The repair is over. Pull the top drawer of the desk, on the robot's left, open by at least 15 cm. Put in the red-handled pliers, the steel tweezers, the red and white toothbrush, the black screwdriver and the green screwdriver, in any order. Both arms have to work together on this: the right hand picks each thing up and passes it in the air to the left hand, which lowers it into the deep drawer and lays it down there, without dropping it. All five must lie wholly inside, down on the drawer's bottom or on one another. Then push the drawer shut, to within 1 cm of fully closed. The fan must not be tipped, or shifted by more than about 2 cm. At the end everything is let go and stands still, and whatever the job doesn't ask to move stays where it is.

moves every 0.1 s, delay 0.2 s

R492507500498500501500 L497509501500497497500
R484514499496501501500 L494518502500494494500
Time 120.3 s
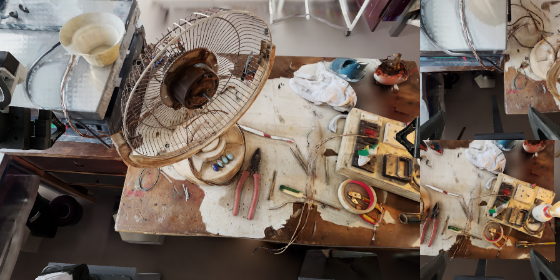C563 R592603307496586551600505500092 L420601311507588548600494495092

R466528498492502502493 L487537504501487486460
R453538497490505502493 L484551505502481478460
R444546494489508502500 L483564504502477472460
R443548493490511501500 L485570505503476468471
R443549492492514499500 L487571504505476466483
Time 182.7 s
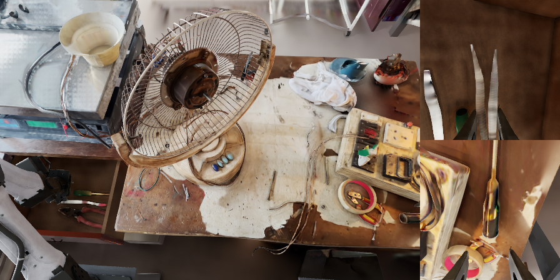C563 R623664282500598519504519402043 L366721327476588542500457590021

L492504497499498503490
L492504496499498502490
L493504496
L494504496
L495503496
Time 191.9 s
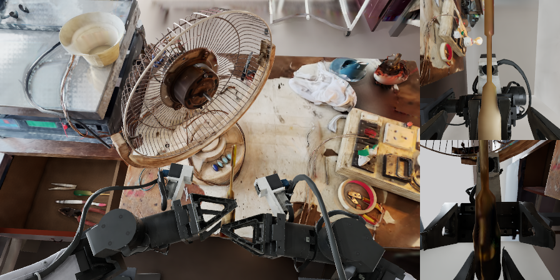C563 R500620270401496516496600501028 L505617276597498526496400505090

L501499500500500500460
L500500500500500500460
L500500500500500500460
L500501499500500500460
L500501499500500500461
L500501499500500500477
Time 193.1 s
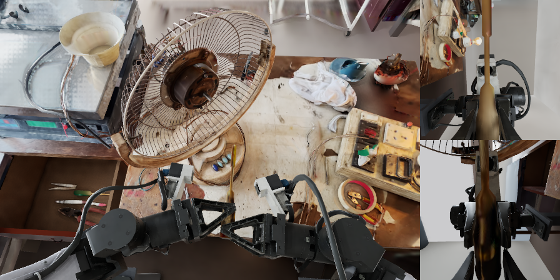C563 R500619270401495516496600502047 L505617276597497526496400505024

R500504501
R500504501
R506504501 L493502499499500501490
R513504501 L487502498498500501490
R527504503502503495500 L475511497490498502490
R539507504505505491500 L467522496481496503490
R545504508512509483500 L462537499469492504490
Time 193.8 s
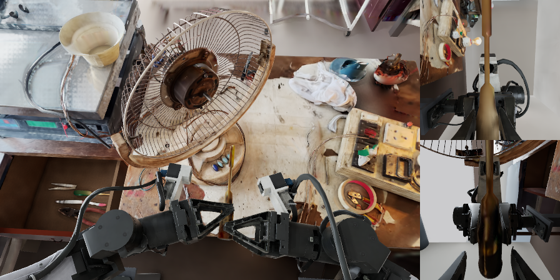C563 R504620272402498520498600500048 L502616276596498527496400507024

R545498512518511477500 L460543502462488504490
R545489516523511471500 L453549513462481506490
R546489519525511466500 L447550522465475507490
R550492521524509461500 L440546533475472510490
R553495524523509458500 L435544539483471513490
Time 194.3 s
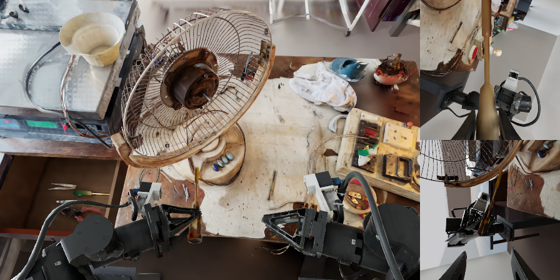C563 R525623275412531537534594501048 L485632279589523541501412548024

R556498526518505454500 L432541540489473516490
R559502525513503452500 L432538535492476517490
R562502525509499450500 L432536531492479517490
R564502522506496450500 L432537529490481516490
R563501520502493451500 L432537526488482513490
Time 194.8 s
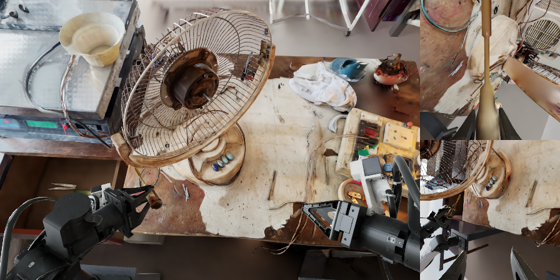C563 R548622281445568549580560505048 L455648298554549569490423563024

R562501517498491453500 L432535524487482510490
R550501514498491463500 L432530524490483507490
R540501511498492471500 L431528525491483505490
R525501505499494482500 L432533523492485504490
R515501502499497489500 L434537522493487504490
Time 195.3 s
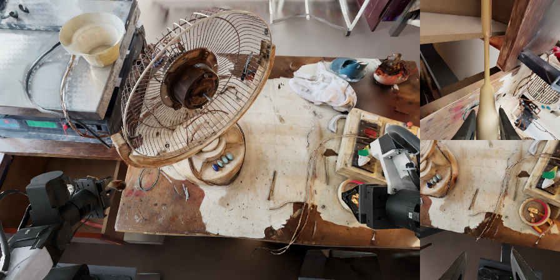C563 R567622287483589543598514511048 L424666310520570569474436572024

R509502501499499494500 L439544519493491506490
R506502501499500497500 L442549519493494509490
R504502501 L449557517493498514490
R503502500 L455562515493501518490
R502501500 L463563511492504521490
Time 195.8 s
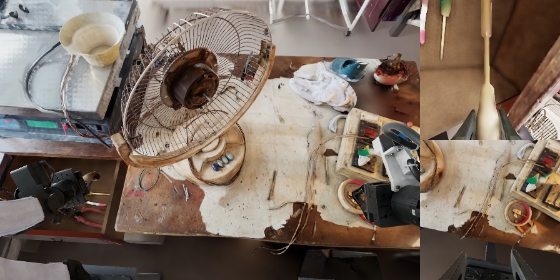C563 R571622287489590543599505515048 L399686321502577564466440573024

L467563509491505523490
L471560509491506524490
L474558509492505525490
L481552507493505521490
L485547503493504518490
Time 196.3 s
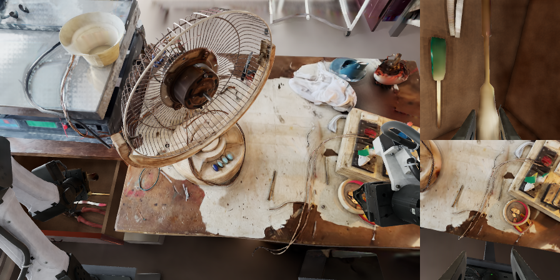C563 R571622287490590542599505514048 L387711329483577561487437576024

L489537498494503512490
L493529496495502508490
L496519494496501505490
L498513495496501503490
L500508495497501502490
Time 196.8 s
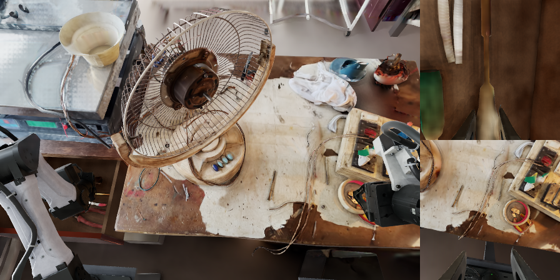C563 R571622287490590542599505514048 L384726331474577559497439579024

L500506496497501502490
L501506494497501501490
L501505494497501501490
L501505494497501501490
L501505495497501501490
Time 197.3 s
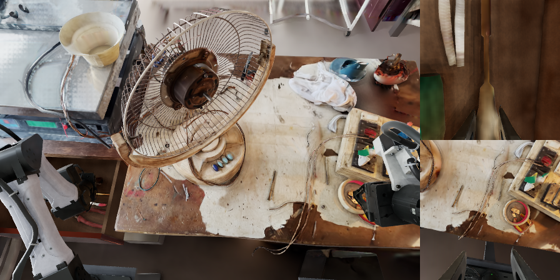C563 R571622287490590542599505514048 L384726331473576558498439579024

L501505495497501501490
L501504496
L500502497
L500502498
hold
hold
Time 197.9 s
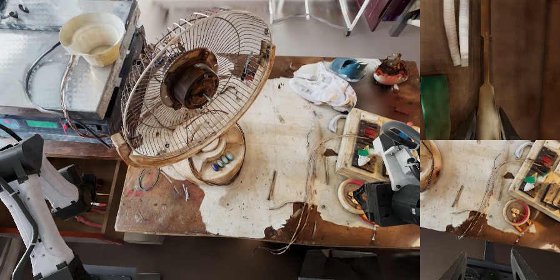C563 R571622287490590542599505514048 L384727330472577557500441580024

hold
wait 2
L500499500500500499515
L500499501500500499515
L500493502501500500513
L500492499
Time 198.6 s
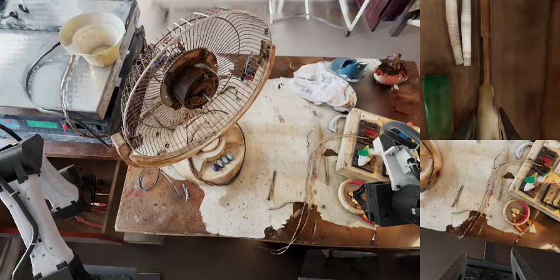C563 R571622287490590542599505514048 L384727331473577558500440580037

L499478497
L500464496499500500500
L497447489497505501500
L492436484497509503500
L489431474495517504500
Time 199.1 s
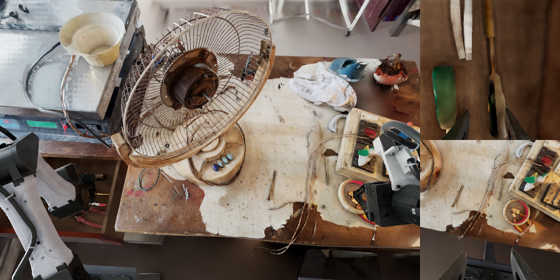C563 R571622287490590542599505514048 L385721327475581553500446584037

L487432466493523505500
L488433462494527505500
L489434462497530506500
L491439458501530507463
L493443455503530507463
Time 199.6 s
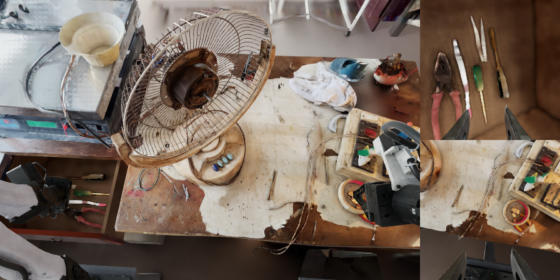C563 R571622287490590542599505514048 L379695310483589543518460590037

L496453449504528507486
L496459447506526508500
L498478444506525508500
L502493444507525508500
L510519456508529507500
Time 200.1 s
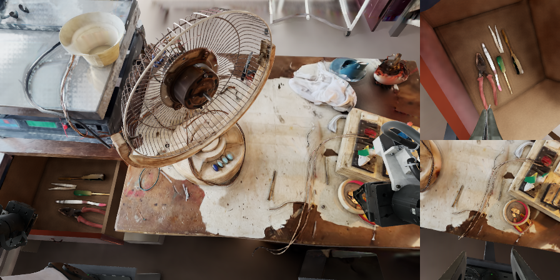C563 R571622287490590542599505514048 L374677284488589544539463585000

L516536470510532506500
L524549494513535505500
L527550512516534506500
L525533527516526504500
L522518533515516501500
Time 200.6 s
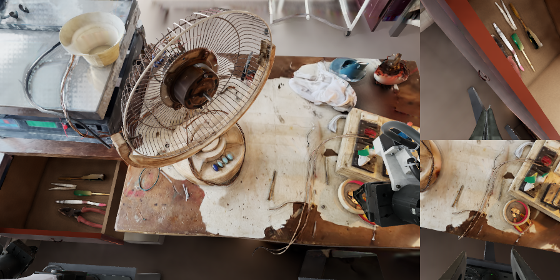C563 R571622287490590542599505514048 L377694268500586551565461565000

L514502543516503497500
L513497549516494490500
L516494558519486480500
L518491568524481473500
L519488573526478467500
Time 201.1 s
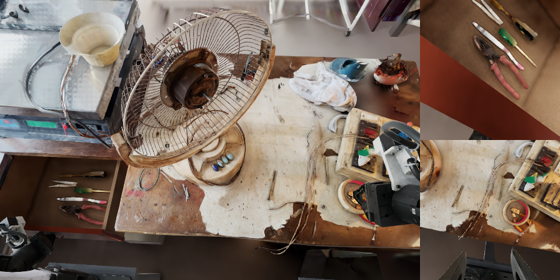C563 R571622287490590542599505514048 L379701280502581558572458555000

L521486573527478462500
L520486572525479459500
L519486571524481456500
L518486570522484455500
L518487569521486454500
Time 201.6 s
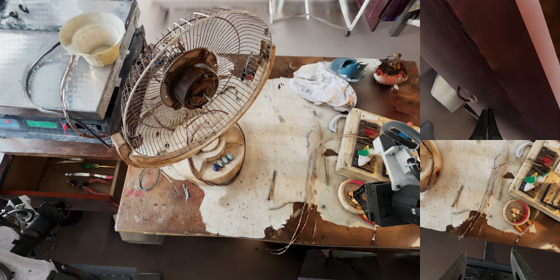C563 R571622287490590542599505514048 L380702306503562579542428555000

L517487564518490458500
L516488560515493461500
L514488549510496470500
L513489540507499478500
L512489530505501486500
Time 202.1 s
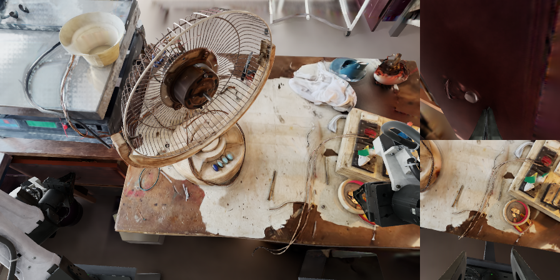C563 R571622287490590542599505514048 L381701330509541591501409541000

L510490524504502491500
L510491519504503494500
L509491516504504496500
L508491512504504497500
L508491510504504497500
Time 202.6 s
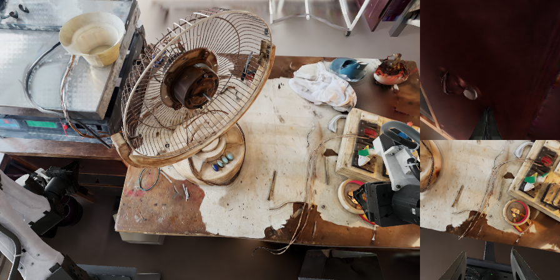C563 R571622287490590542599505514048 L381700337510539592491409540000

L508491508504504498500
L508491508504504498500
L508491508504505498500
L508492508504505498500
L508492508504505499500
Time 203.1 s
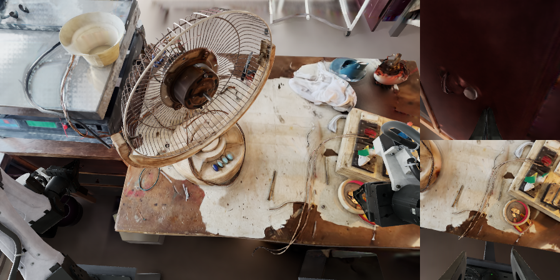C563 R571622287490590542599505514048 L381700337510539592489409540000

L508492507504504499500
L507493505503504500500
L507493505503504500500
L507492506503505500500
L507492506503505500500
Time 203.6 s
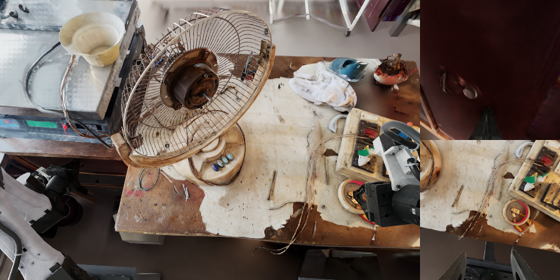C563 R571622287490590542599505514048 L381700338511538592488409539000

L507492505503505500500
L507492505503505500500
L507492506503505500500
L507492506503505500500
L507492506503505500500
L507492506503505500500
L506491500502504501500
L505490495502504501500
L503487482500504503540
L501484469497503504540
L495481460496501506524
L487480456496499509500
L489487462497499508500
L493491470498500507500
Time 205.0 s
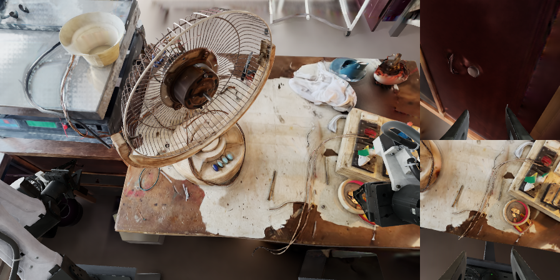C563 R571622287490590542599505514048 L383696328513542590490410543039

L496495480498500505500
L498497485498500504500
L498497489499499503500
L498498490
L498498489
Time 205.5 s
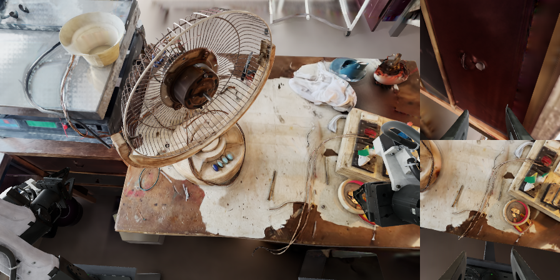C563 R571622287490590542599505514048 L382694324512544589496411544039

L497498490
L497498492
L498499496
L500500497
hold
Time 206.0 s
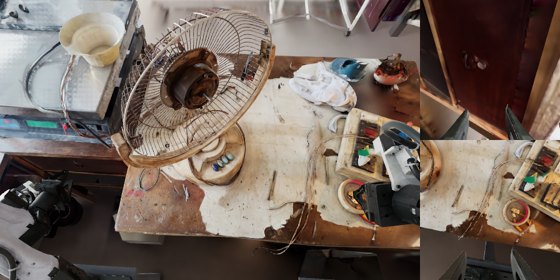C563 R571622287490590542599505514048 L381694321510544589496411545039

hold
hold
hold
hold
hold
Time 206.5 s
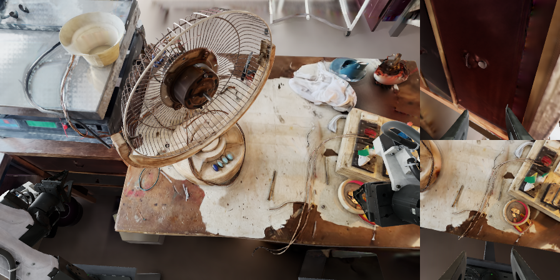C563 R571622287490590542599505514048 L381694321510545589496411545039

hold
hold
hold
hold
hold
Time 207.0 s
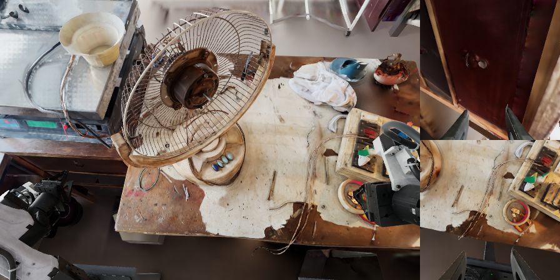C563 R571622287490590542599505514048 L381694321510545589496411545039

hold
hold
hold
hold
hold
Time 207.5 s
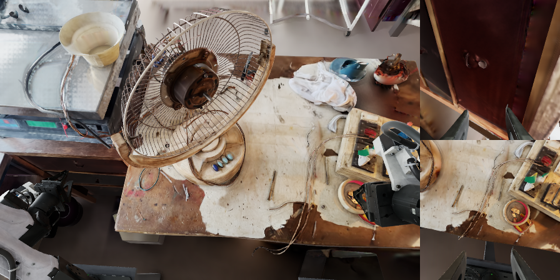C563 R571622287490590542599505514048 L381694321510545589496411545039

done
